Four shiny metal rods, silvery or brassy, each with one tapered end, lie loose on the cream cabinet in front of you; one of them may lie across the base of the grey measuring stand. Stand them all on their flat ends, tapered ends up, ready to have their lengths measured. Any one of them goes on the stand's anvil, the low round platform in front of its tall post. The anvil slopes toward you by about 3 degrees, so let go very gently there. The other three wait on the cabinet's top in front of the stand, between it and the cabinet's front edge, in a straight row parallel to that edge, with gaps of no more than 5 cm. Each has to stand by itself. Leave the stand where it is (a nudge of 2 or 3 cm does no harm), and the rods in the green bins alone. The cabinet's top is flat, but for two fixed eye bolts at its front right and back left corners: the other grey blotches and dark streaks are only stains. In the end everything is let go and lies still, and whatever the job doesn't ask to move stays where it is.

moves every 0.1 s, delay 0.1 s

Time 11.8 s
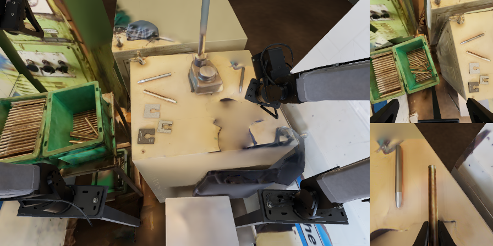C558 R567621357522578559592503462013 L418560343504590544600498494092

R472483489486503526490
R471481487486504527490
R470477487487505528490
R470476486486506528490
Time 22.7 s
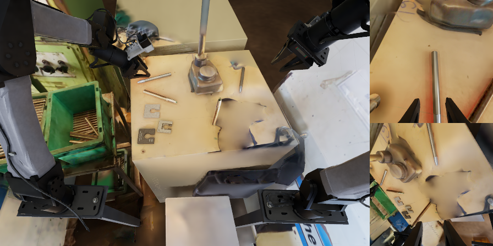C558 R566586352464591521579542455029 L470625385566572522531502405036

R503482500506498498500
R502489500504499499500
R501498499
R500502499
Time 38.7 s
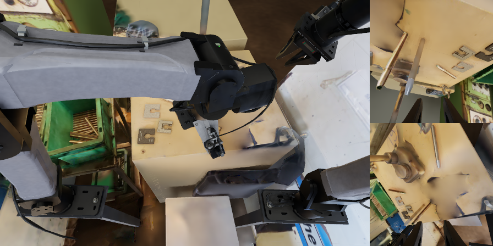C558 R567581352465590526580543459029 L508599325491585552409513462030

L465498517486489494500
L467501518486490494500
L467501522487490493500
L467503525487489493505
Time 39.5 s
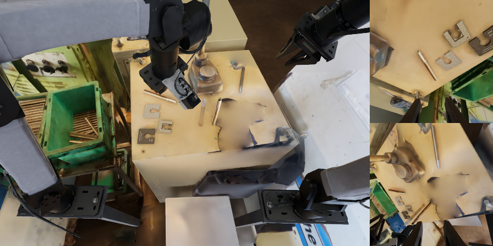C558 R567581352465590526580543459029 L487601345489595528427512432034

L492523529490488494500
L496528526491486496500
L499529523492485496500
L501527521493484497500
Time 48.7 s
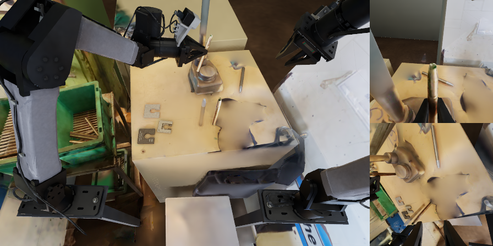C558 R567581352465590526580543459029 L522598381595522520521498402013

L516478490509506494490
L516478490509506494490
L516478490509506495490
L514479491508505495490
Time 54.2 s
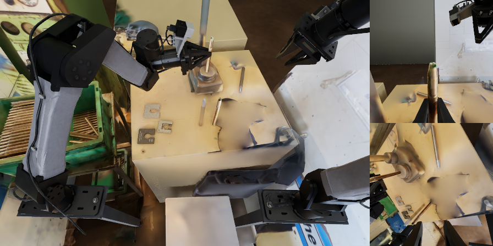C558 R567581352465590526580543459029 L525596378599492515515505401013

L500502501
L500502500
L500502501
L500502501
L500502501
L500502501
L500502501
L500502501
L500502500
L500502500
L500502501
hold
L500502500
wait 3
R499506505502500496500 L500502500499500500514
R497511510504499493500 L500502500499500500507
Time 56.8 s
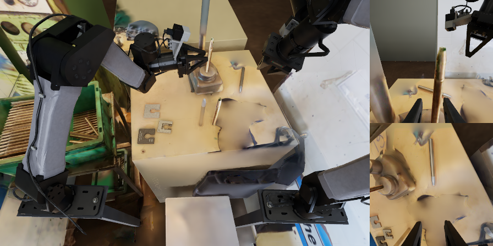C558 R562596360486592536591526468032 L521601378598495517517501401030

R499525539519503483500 L479467497503499498500
R500524541521504482500 L476456501504496499500
R500518537520504485500 L479455501504496499500
R499519537521504485500 L475457508501493501500
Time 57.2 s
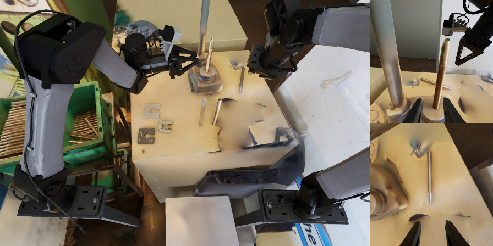C558 R560607367500589545595515471033 L514600379598497520520499402030

R500518538523504485500 L471465512496490503500
R500513533520504487500 L475473510495491504500
R500513529518503488500 L472472515494489505500
R501509529519503489500 L470472519493486506500
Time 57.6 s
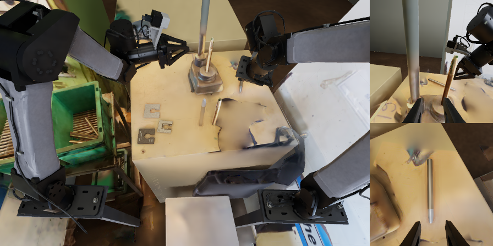C558 R558616373511583555596506472033 L506593382596501527527496404030

R501508525517503490500 L472474519493486506500
R501509519514502492500 L469472522493484507500
R502507515511502494500 L468471524492483507500
R503503513510502496500 L472470523494484507500
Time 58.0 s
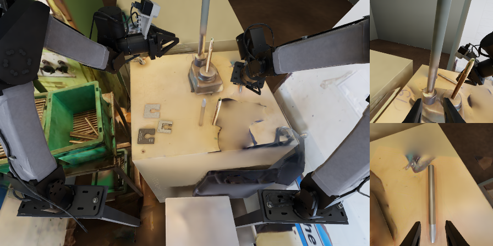C558 R558622377517577561596502471033 L497591388592511539540489409030

R503500511508502496500 L470464526494483507500
R503498509507501496500 L470463525494483507500
R503497508506501496500 L473465522495485506500
R503497506506501496500 L475466518496486506500
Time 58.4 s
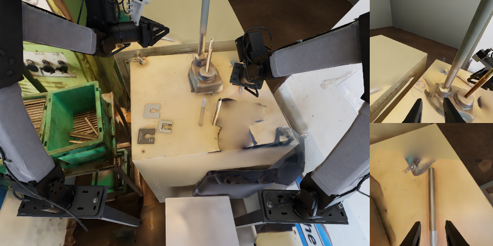C558 R558623378517575564596503471033 L489587397583522550554483418030

R503498505505501496500 L478468514497488506500
R503498505505502496500 L481468512498489505500
R502498505504501497500 L483466510500490505500
R501498504503501498500 L487465507502492503500
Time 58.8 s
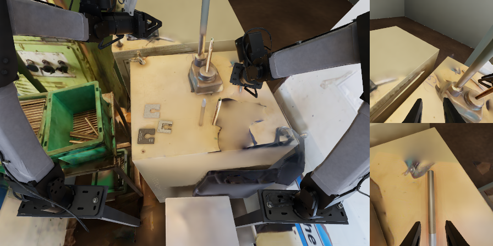C558 R558623379519573565595501470033 L482587402576532557564480426030

R501498502 L489464505503494503500
L490463505504495502500
L490461506505494502500
L490460506506494502500
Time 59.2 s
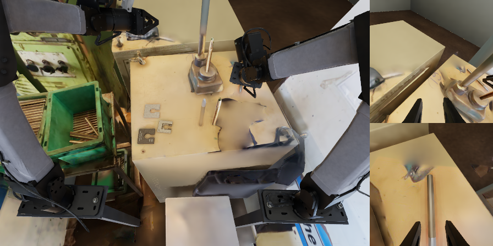C558 R559622380521571567595501470033 L480587404571537559569479431030

L490461506505494502500
L492461505506495502500
L494462503507497501500
L495465501507498501500
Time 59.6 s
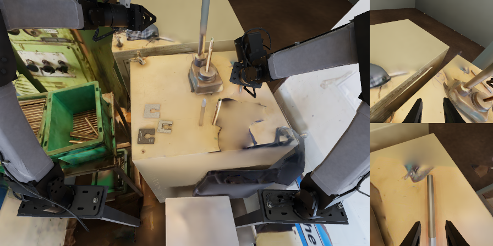C558 R559622380521571567595501470033 L478585406568540561572479434030

L497465500507498500500
L497464501508498500500
L498463501508499500500
L498465501508499500500
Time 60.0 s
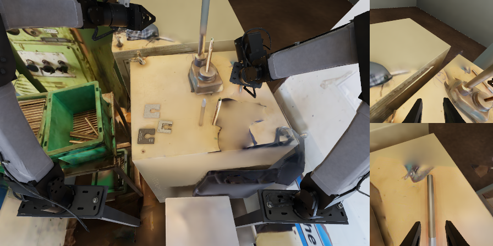C558 R559622380521571567595501470033 L477585406567541562573479435030

L499474500506500500500
L499489500
L500502500
L500508501
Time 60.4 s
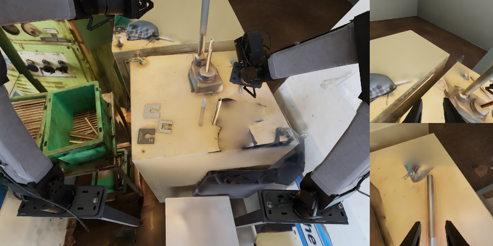C558 R559622380521571567595501470033 L477575406567535565573484433030

L500507501
L500507501
L500506501
L500506501
L500506501
L500506501
L500505501
L501505501
L501505501
L501505501
L501504500
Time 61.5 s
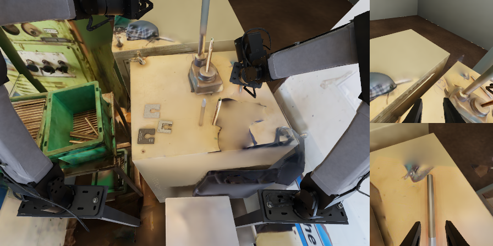C558 R559622380521571567595500470033 L477576406567536565573484434030

L501502500
hold
hold
R499507499500499500500
R498512499
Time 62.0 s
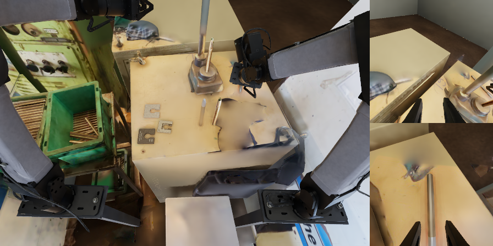C558 R559622379521572567595500470033 L477576406567536565573483434030

R497515499500498500500
R496510503502498501500
R496504507504498502500
R496500509506498502500
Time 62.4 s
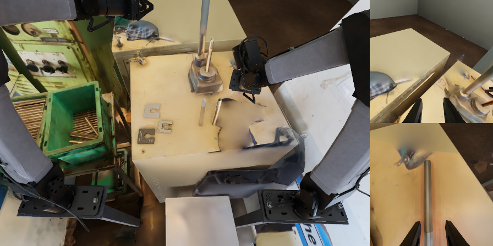C558 R559628377521575563596498471033 L477576406567536565573483434030

R496501509506499502500
R497503509505499501500
R497503509505499501500
R497499509505499501500
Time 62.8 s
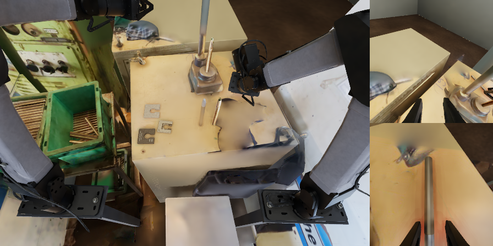C558 R558631377520574564596499471033 L477576406567536565573483434030

R497498508504499501500
R498497507503499501500
R498497506503499501500
R498498506503499500500
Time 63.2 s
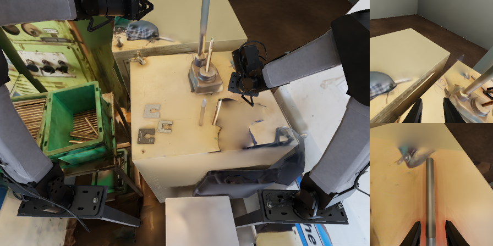C558 R558631377520573565596500471033 L477576406567536565573483434030

R498497506503499500500
R498497506
R499497504
R500498503
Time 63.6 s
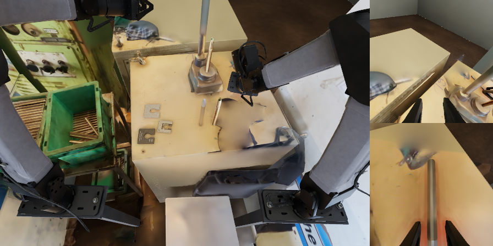C558 R558631378519573566596500472033 L477576406567536565573483434030

R500498502
R500498502
hold
hold
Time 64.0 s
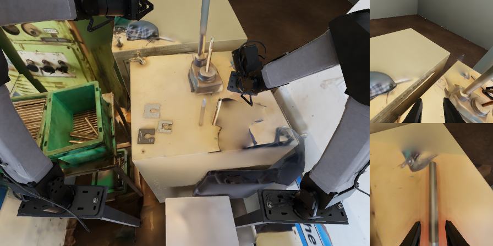C558 R558631379519572567596500473033 L477576406567536565573483434030

R500500500500501500466
R500500500500501500466
R500500500500501500486
R500499500500501501488
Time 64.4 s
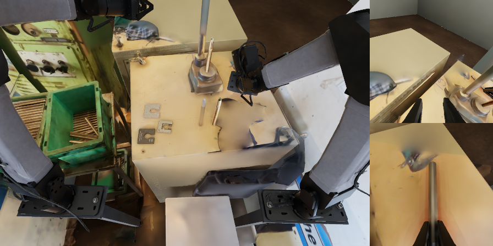C558 R558631379519572567596500473013 L477576406567536565573483434030

R500500500500501500488
R500500500500500500488
R500493500
R500486500
R500473500
R500460500
R500457498497501504490
R497455499496503509490
R495461496492504516490
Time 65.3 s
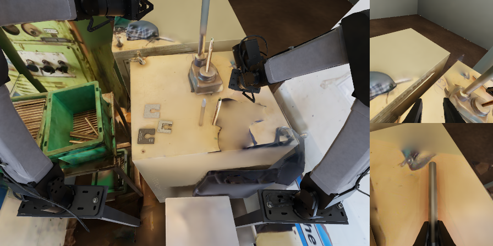C558 R558627378519575563596499473013 L477576406567536565573483434030

R495469490488506519490
R497476482485507522490
R497478477484508523490
R494475472484509524490
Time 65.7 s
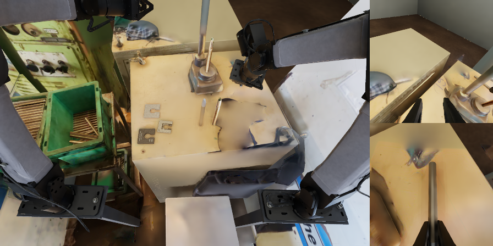C558 R556623376509585553594510468013 L477576406567536565573483434030

R492471471485510524490
R490467470485511524490
R489466470485511524490
R489466468484511523490
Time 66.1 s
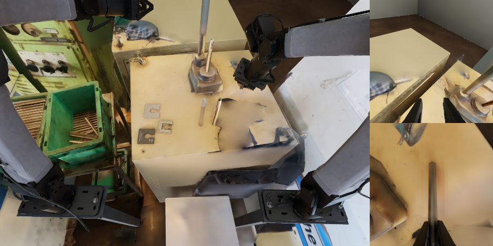C558 R554621368495593537587522456013 L477576406567536565573483434030

R489466467483512523490
R488465466482512523490
R487465465481512522490
R487465464481512521490
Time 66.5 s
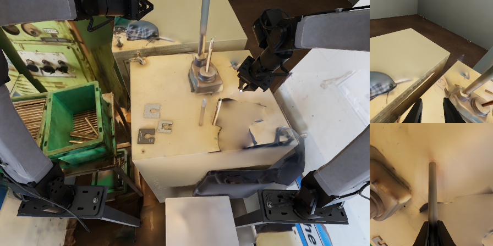C558 R552617360481596522577529443013 L477576406567536565573483434030

R486466463480513521490
R486466463479513520490
R486467463478513520490
R486467464477513519490
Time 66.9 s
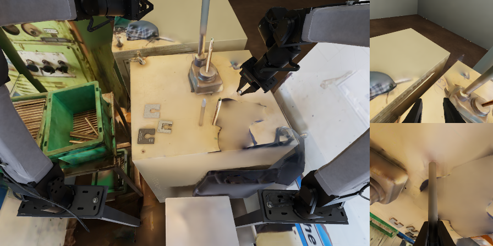C558 R549614352467594508564529429013 L477576406567536565573483434030

R486468464477513519490
R486468464476513519490
R486469465475513519490
R486469467474513518490
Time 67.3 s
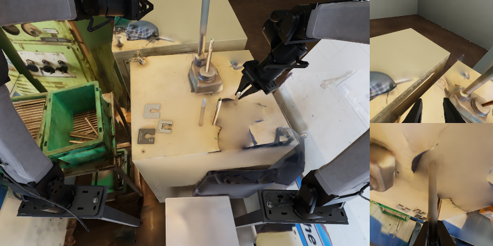C558 R546611345454589495552522418013 L477576406567536565573483434030

R487470470473513518490
R488476473471513518490
R490482474469514517490
R492489478475510514490
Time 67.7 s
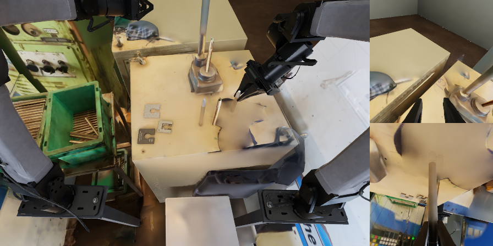C558 R543608340441580485540512409013 L477576406567536565573483434030

R493491482482507510490
R494492484487505508490
R496495484488504507490
R496498484489504506490
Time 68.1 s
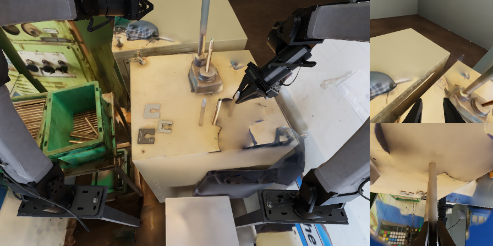C558 R542608339436575481535506407013 L477576406567536565573483434030

R497500485489504506490
R497499487491503506490
R497496490492503506490
R497494490492503506490
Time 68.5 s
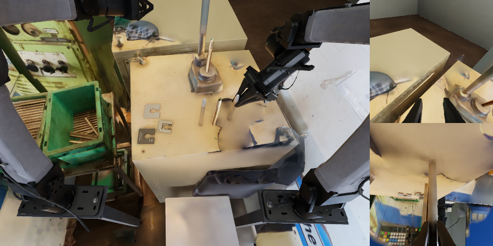C558 R542611337436574479535503406013 L477576406567536565573483434030

R497492490493503505490
R497491489493503505490
R497491489493503505490
R497491489492503505490
R497492490493503505490
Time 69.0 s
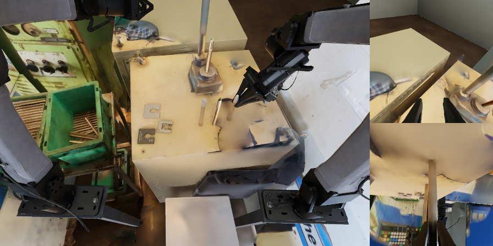C558 R542611338435573479534503406013 L477576406567536565573483434030

R498493490493502504490
R499494490494501502490
R500496493496501501490
R500497496
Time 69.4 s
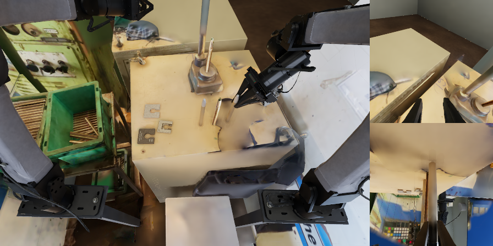C558 R541610336432569477532500405013 L477576406567536565573483434030

R500498498
hold
hold
hold
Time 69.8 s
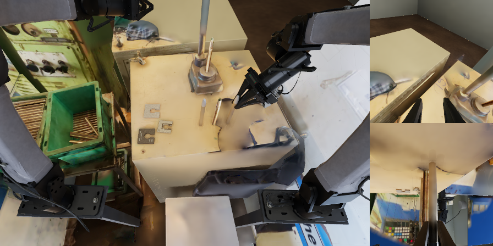C558 R541610335431568475532498405013 L477576406567536565573483434030

R500500504
R500502506
R500505506
R500507506
R500509506
R500512506
R500515506
R500515507
R499514509
R499512509
R499511509
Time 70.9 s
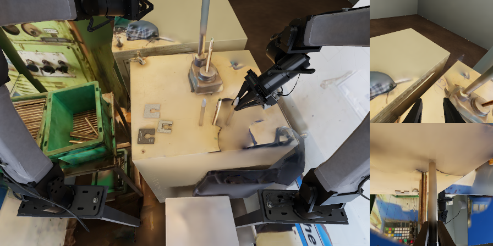C558 R541611334431568475532497405013 L477576406567536565573483434030

R500511508
R500510508
R500509507
R500507505
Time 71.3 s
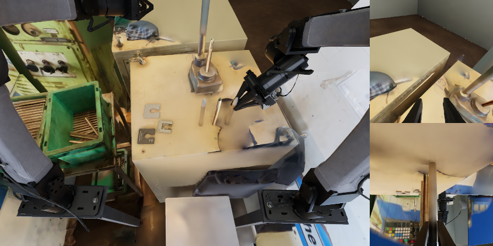C558 R541612335431568475531498405013 L477576406567536565573483434030

R501506505
R501506504502499498490
R502506503502499498490
R502506503502499497490
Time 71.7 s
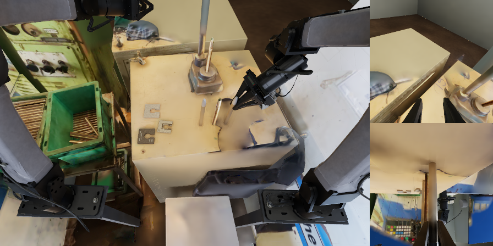C558 R541612336429567476531498405013 L477576406567536565573483434030

R503504503502499497490
R502501503502499497490
R503501503502499497490
R503501503502499497490
R503501503502499497490
R502501503502499497490
R502501503502499497490
R503501503502499497490
R503501503502499497490
R502501503502499498490
R502501502
hold
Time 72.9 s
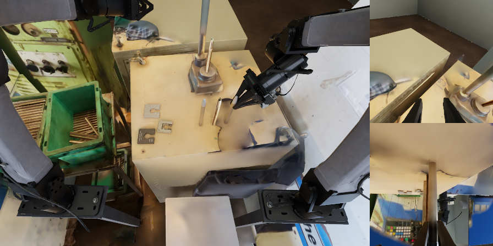C558 R541612336430568476531499405013 L477576406567536565573483434030

hold
hold
hold
R501501499500500499518
R501501499500500499518
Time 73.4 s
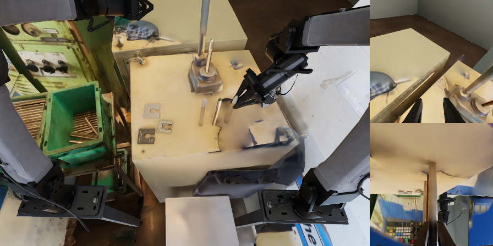C558 R541612337431568477531499405014 L477576406567536565573483434030

R500500499500500500515
R497496498
R496495497498501503500
R496495497498501503500
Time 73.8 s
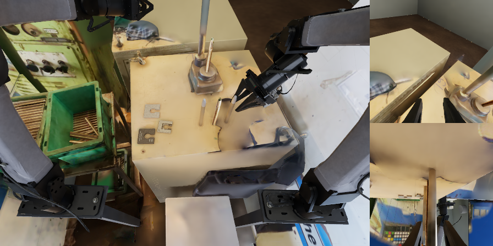C558 R542613337434571477532499405029 L477576406567536565573483434030

R500493499498501503500
R504492500498500503500
R512490503498500503500
R520488505498500503500
R524482501497500502508
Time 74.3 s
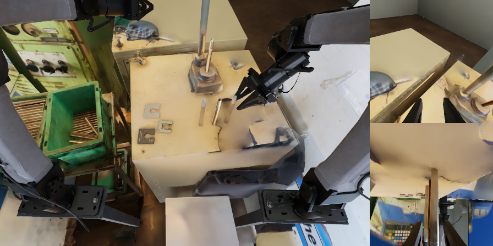C558 R544612339433571478531501405029 L477576406567536565573483434030

R524476495497499502508
R521471488496498501511
R520468484496497501507
R517468482496497500505
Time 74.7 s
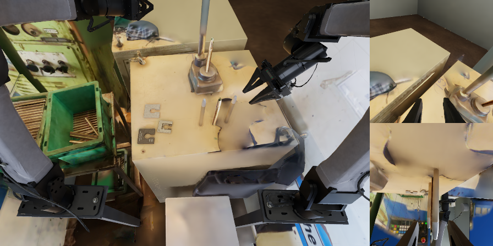C558 R552607341431569480529502404041 L477576406567536565573483434030

R515468481497497499500
R509474482497497499500
R505480484498497499500
R503484487
